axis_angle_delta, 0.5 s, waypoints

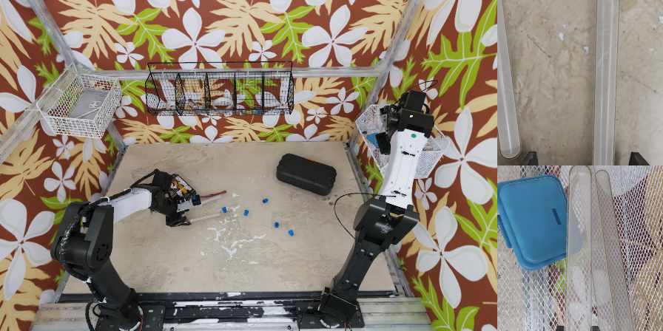R 428 -542 303, 45 -41 -80, -5 -90 43, 14. L 336 179 25, 15 -40 -90, -97 -24 -6, 54. Camera -124 -64 874, 65 0 -76, -2 -100 -1

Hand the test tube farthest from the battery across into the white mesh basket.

right position: -0.1 -0.7 -0.5; rotation: -0.50 0.74 -0.45 1.8; gripper: 0.0
left position: -1.5 0.0 -1.1; rotation: -0.05 0.99 -0.12 4.4; gripper: 5.4
